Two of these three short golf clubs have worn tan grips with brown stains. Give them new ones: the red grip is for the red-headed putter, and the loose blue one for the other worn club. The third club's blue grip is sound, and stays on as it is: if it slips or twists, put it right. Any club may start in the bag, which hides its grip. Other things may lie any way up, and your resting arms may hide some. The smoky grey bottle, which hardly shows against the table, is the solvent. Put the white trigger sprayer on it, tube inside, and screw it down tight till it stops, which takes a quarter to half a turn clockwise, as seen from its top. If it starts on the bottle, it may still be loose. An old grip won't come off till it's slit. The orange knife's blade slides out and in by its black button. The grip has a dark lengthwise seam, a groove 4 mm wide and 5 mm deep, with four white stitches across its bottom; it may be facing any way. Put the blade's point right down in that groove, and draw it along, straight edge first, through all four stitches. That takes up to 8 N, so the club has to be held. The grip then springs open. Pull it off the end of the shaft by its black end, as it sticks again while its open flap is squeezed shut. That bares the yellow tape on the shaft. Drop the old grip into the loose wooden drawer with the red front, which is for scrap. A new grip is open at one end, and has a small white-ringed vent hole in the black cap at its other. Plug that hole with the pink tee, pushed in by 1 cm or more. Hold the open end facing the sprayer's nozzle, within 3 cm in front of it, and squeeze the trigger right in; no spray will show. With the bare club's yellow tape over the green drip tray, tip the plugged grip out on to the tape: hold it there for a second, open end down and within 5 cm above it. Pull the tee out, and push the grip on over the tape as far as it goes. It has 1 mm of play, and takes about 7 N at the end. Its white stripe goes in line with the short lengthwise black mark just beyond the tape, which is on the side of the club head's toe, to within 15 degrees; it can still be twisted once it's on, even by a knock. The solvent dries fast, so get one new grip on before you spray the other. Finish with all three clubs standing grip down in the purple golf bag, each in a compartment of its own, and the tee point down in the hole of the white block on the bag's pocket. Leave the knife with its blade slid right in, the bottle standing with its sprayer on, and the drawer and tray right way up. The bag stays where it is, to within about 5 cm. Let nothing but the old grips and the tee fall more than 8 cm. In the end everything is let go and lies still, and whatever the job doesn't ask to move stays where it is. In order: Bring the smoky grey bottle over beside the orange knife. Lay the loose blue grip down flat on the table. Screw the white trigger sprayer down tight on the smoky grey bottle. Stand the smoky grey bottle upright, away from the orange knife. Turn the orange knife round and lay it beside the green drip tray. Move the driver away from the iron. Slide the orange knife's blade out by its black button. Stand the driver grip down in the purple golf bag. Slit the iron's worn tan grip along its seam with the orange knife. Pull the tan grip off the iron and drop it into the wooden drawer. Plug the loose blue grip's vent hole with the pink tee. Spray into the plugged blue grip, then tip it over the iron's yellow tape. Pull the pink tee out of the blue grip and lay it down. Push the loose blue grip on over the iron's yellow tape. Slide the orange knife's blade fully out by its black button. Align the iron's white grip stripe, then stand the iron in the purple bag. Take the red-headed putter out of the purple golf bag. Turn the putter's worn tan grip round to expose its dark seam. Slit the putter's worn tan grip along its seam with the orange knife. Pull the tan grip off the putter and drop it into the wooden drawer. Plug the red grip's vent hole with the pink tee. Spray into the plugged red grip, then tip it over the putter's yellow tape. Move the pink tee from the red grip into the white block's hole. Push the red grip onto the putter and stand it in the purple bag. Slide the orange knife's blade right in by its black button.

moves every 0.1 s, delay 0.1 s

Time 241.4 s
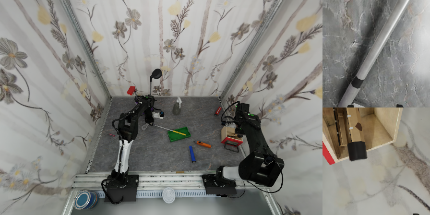C551 R638675348561578515529461587060 L479710381515598489515487402035

L476489508509470508500
L476487509510470508500
L476488508510470508500
L476488508511470507500
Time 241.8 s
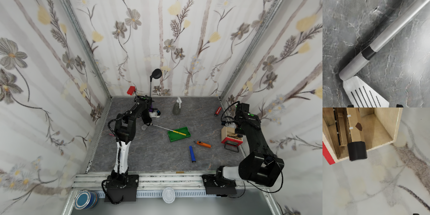C551 R638675348561578515529461587060 L472710380507600495541492409035

L476489507511470507500
L475489506512470507500
L475488507512470507500
L475488506513470507500
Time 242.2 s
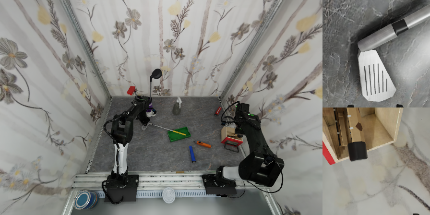C551 R638675348561578515529461587060 L464710379500600500564500423035

L475488506513469506500
L474488504514469506500
L474488504514469506500
L474488504515470506500
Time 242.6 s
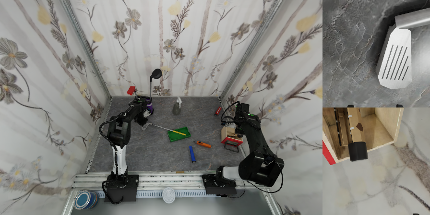C551 R638675348561578515529461587060 L457710377493600504582508443035

L475488504515470506500
R485504504504501502492 L477488503515473505500
R471508508508503504492 L479488504515475505500
R460510511512505505495 L481488504514477505500
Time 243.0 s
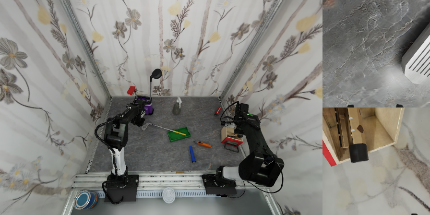C551 R634676349560578517528460587053 L451710375486599508592516465035

R471507508511507504500 L486488506513483504500
R472507504512509505500 L486489505512483504500
R469508503513510505500 L484489503513483504500
R462510503514511506500 L482488502513481504500
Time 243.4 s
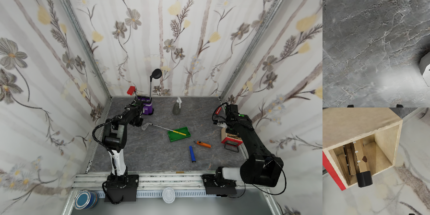C551 R623679352556579523532453582053 L448710375481598511596520480035

R471507503512509505500 L485488503512485503500
R473507500512511506500 L485487504513484503500
R470508498513512507500 L484489502513483504500
R462509497515512508500 L482489501513481504500
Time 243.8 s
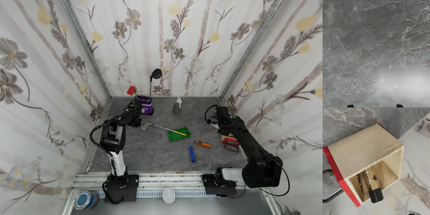C551 R611683352553580528539447576053 L444710373478597513597523494035

R471507498512510506500 L485488503512485504500
R473507495513512507500 L485488503513484504500
R471508493514512508500 L484489501514483504500
R464510490515512509500 L482489499514481505500
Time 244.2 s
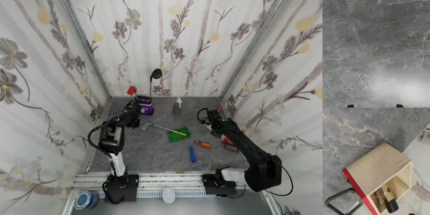C551 R600686351549580534546443568053 L441710371474596514597525508035

R474506493512510508500 L484488501513485504500
R476506492512512509500 L484488502513484504500
R474507489513513510500 L483488501514483504500
R468510485514512511500 L482489499515481505500
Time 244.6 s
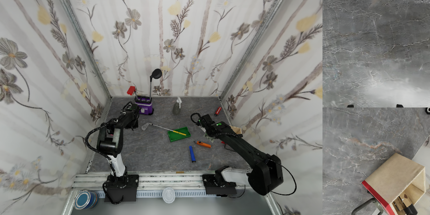C551 R589689348545580540555440559053 L437710369470594515594526522035

R466511481515513512500 L480489497516480505500
R469511480515515514500 L479488497517479505500
R473509482515515513500 L480488499516480505500
R475509480515515515500 L480487499517479505500
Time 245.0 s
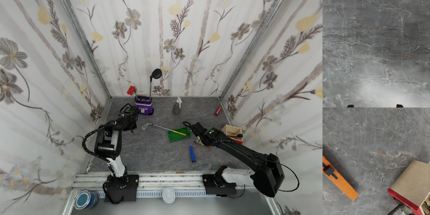C551 R577693341537580547565441549053 L433710366465592516588526539035

R475510477515515516500 L479488498518478505500
R480508480513514515500 L481489496517480505500
R481508478514515517500 L479488496518479506500
R481509476514516518500 L479488495519477506500
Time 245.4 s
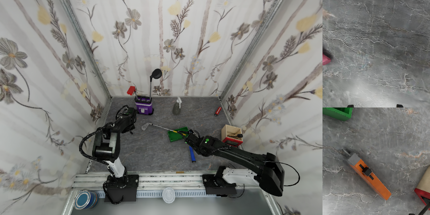C551 R569697333530580552576447537053 L429710363460590518579524556035

R486507480512513515500 L481488497517481505500
R488508479512514517500 L479488495518479505500
R488508476513515520500 L478488494520477506500
R487511470513514523500 L476489490521475506500
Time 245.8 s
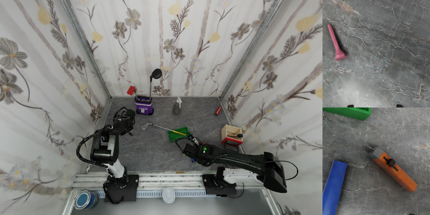C551 R563700324521579558586456528053 L425710360455587519567520571035

R489510472512515525500 L476489489522474507500
R496506483509514520500 L481488494519480506500
R498504487508514519500 L484488498517483506500
R498503488508512518500 L486488499516486505500
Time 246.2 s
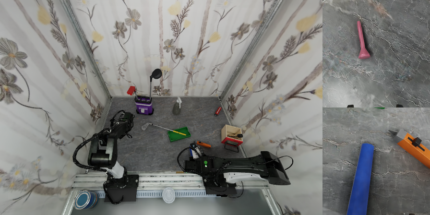C551 R560704315510578562595473519053 L421710356449584519553513584035

R498504487507510516500 L486489498514487505500
R499502492506509513500 L488489498512490505500
R501501495506509512500 L489489500511491505500
R502500496505508511500 L490490499510492505500
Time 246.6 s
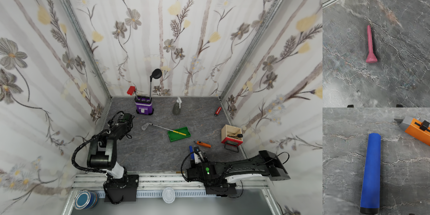C551 R559706310503577564598486513053 L419710355447582520546508589035

R502500496505506510500 L490490499510493505500
R502500497505506509500 L490490498509493505500
R502499499505505507500 L491490499509494505500
R502499499504505506500 L491490500509494505500
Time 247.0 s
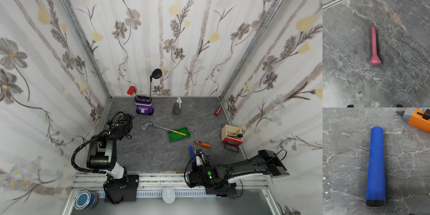C551 R558707307497576565599495510053 L418710354445581520542506590035

R502499498504505507500 L492490500508494505500
R502499500504504505500 L492490500508495505500
R503498502504503503500 L492490500507496505500
R503497504504503501500 L493490500507496504500
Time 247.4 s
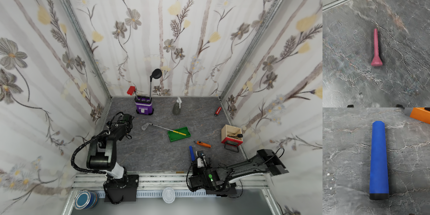C551 R558708306495576565600501507053 L418710354445581520541505591035

R502496504504502500500 L493490501507497504500
R503497504504501499500 L493490501507497504500
R503497505504501499500 L493491501506497504500
R503496505504501499500 L494491500506497504500
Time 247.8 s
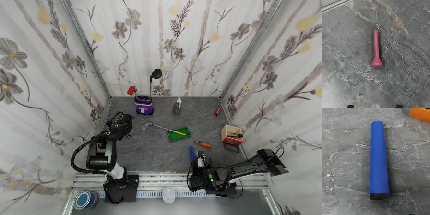C551 R558708306495576565600502506053 L418709354445581521540504592035

R503496505504501499500 L494491500506497504500
R503496504504501499500 L494491500506497504500
R503497505504501499500 L494492500506497504500
R503497505504501499500 L494492500506497504500
R503497505504501498500 L495492501505497504500
R503496505504501499500 L495493502505498504500
R502496504504501499500 L495494501504498503500
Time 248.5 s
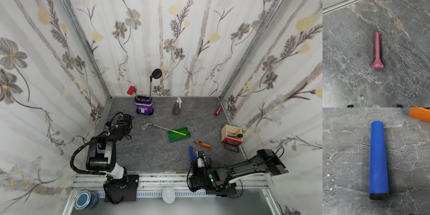C551 R558708306495576565600502506053 L417709354444580521539503592035

R502496504504501499500 L496494501504498503500
R503496505504501499500 L496494501504498503500
R503496505504500498500 L496494501504498503500
R503496505504500498500 L496494501504498503500
R503497505504500498500 L496494501504498503500
R503497505504501498500 L496494501504498503500
R503497505504501498500 L497495501503499503500
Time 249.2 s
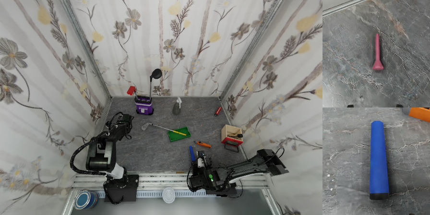C551 R558708306494576565600502506053 L417708354442579522538502592035

R503497505504501498500 L498497500502499502500
R502497504504500498500
R502496504505500498500
R503497504504500498500
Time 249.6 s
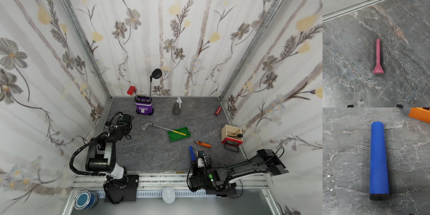C551 R558708306495575566600502506053 L416707354441577523537501593035

R503497503503501498500
R503497503503501499500
R503498503503501499500
R502498503503500499500
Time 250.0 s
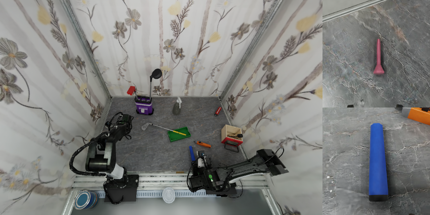C551 R558707306495575566600502506053 L416707354441577523537501593035

R502498503503500499500
R501509513503500498500 L491510505500499500500
R500519522503500498500 L482520509501497500500
R499520523 L481523510500497500500
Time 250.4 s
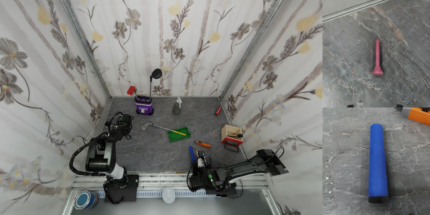C551 R560710309498574567600500503053 L414708355440577524535499594035

R491517520502497501500 L482527509
R486513518502496502500 L486524510
R487512517502496502500 L487522510
R488511515502496501500 L489521509
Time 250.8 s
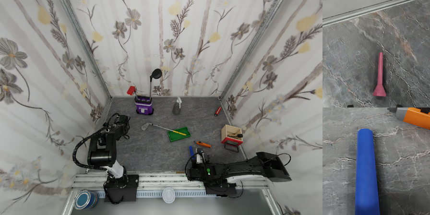C551 R561716315499574567600499502053 L408715357439576521532499595035

R488508511502496502500 L493517508499503499500
R489506509501497502500 L495516506498503499500
R491506508501497502500 L496516505498503498500
R493506507 L495517504498503498500
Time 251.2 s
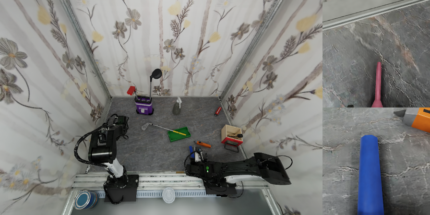C551 R560719318498573568600499504053 L406717359438575522532499595035

R494507506 L495517503497502498500
R493507506 L496517504497503497500
R493507506 L497516504497503497500
R494505504 L499513504498503497500
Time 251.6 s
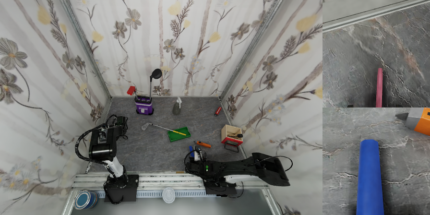C551 R560721320498572569600499505053 L403720359438575522532499595035

R494503502 L501511503498503497500
R494502500 L502511502498503497500
R495502500 L502511501497502497500
R497502499 L502511500497502497500
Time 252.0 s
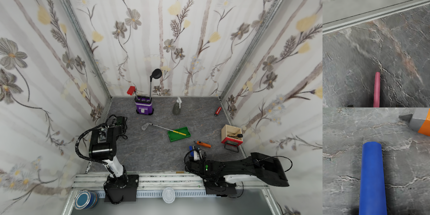C551 R559721320497572569600500505053 L403720360438575523533498595035

R497502499 L502511500497502497500
R497502499 L502511500497502497500
R497502499 L502511500497502497500
R497502499 L502511500497502497500
R497502499 L502511500497502497500
R497502499 L502509500497502497500
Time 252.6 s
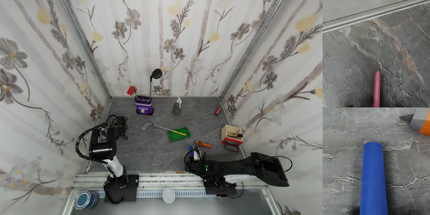C551 R559721320497572569600499506053 L403721359438576522533499594035

R497502500 L502505501
R498501500 L501501502
hold
hold
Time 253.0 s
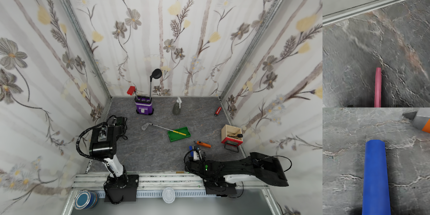C551 R558721320496573568600500506053 L404722359440577522534500594035

hold
R500500501500500500460
R500500500500500500460
R500500500500500500467
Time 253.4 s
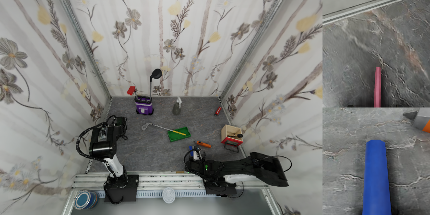C551 R558721320496573568600500506024 L404723359440577522534500594035

R500500500500500500477
R500500500500500500477
R500500500500500500476
L500500500500500500465
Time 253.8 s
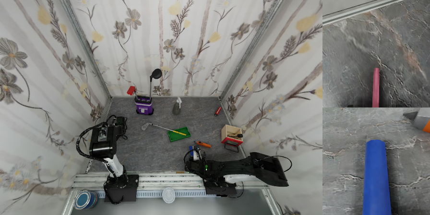C551 R558721320496573568600500506025 L404722360440577522534500594035

L500500499500500500465
L500500499500500500486
L500500499500500500487
L500500499500500500487
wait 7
L502486500
L503471500500501500490
L504457502
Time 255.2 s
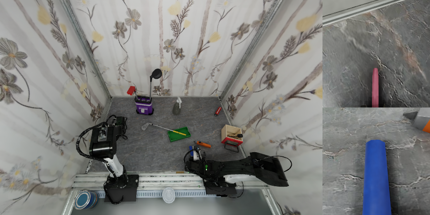C551 R558721320496573568600500506025 L404721358441578520534502594014

R496481501499501502490 L517452510507506499490
R493462502498502503490 L530457514510510498490
R483458506497504508490 L542471513510514496490
R477466509495505510490 L547481513510515495490
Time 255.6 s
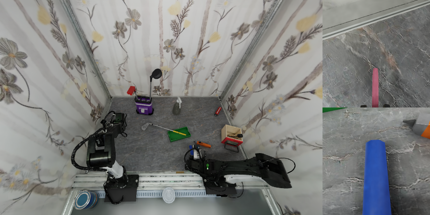C551 R554713321492573568600507505025 L410707363443576532541492591014

R483484507493505507490 L541489510509513495490
R479489509492505509490 L541489509510513494490
R470486513493505514490 L542486511513513494490
R467484515494505516490 L540484512514512494490
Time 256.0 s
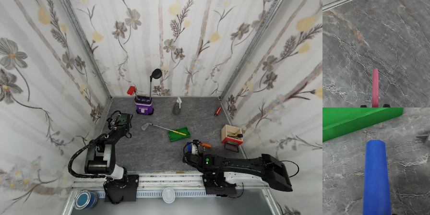C551 R550709325491577563599513497025 L422705364453576544554485583014

R462480519495505519490 L542483511515513493490
R459478522496505521490 L543482510515513492490
R460477523497504520490 L541482509514512492490
R460475525498503521490 L541481510514512492490
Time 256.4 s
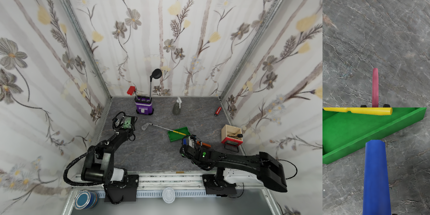C551 R541705331484579559596527490025 L435702366464573558564474572014

R460473528498503521490 L541481510514512491490
R461471531499504522490 L542482509513512491490
R461468533500503522490 L543480510514513491490
R462467534501502523490 L543478512514513490490
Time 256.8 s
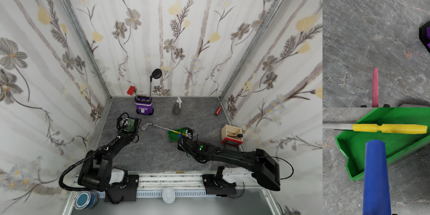C551 R533700339474577558590541485025 L446698367477570568571464561014

R463465536501502523490 L542477512514513490490
R470471527502501518490 L532480510512509492490
R472469528503501518490 L533479510512509492490
R473468531503501518490 L535477510512511492490
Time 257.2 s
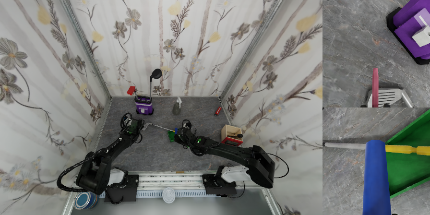C551 R527695348465573558583554482025 L455695370489565575574455550014

R473463539504502520490 L541474511514513490490
R476467531504501517490 L533477510512510492490
R477465530505500517490 L534475509512511492490
R478464533505499518490 L537473507513512492490
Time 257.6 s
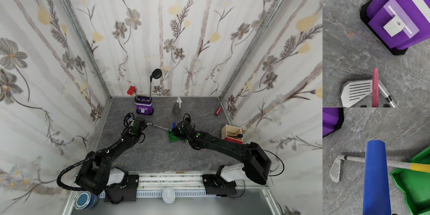C551 R523689357458568560575563480025 L464692372500560580576448539014

R479460541506500519490 L543470507514514491490
R481464532506500516490 L535473506512511492490
R482462531507499516490 L534472504512511492490
R483461533508499517490 L537470503513512492490
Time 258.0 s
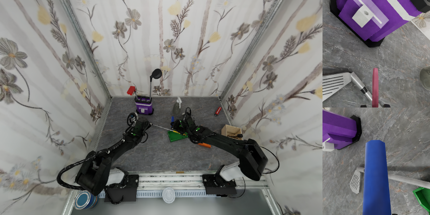C551 R521684366453562562568571481025 L473688373511554583576441528014

R484457541509499518490 L543467502514514491490
R487462533508499516490 L535470502512512492490
R485460533510498516490 L536468501513512492490
R484458534511497517490 L540465498514514491490
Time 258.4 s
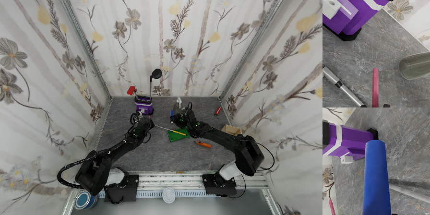C551 R520678376447555565560578483025 L482684372523548585575436516014

R483458537511497518490 L544463497514515490490
R480456540514497520490 L539464496513514490490
R474455539517496523490 L534466496513512491490
R476460528515496519490 L525471498511509493490
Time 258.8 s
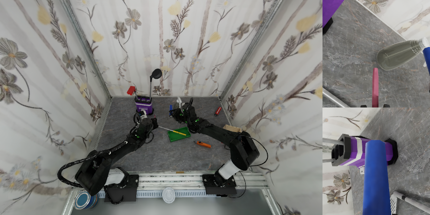C551 R517673387441543568550586489025 L492679371536540585572431502014

R473461524516495521490 L523472497510508493490
R471458521518494522490 L520475497509507494490
R473460519517495520490 L519476497508506494490
R474463515517495520490 L517477498508506495490
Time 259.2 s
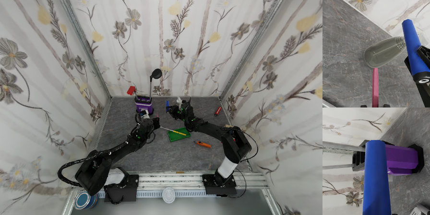C551 R511672393434529569538592497025 L496676370541536584570429496014

R475462510517495519490 L515478499508505495490
R475462508517494519490 L515478499508505495490
R479465506515495517490 L515479498507505495490
R480465502514494516490 L514480498507505495490
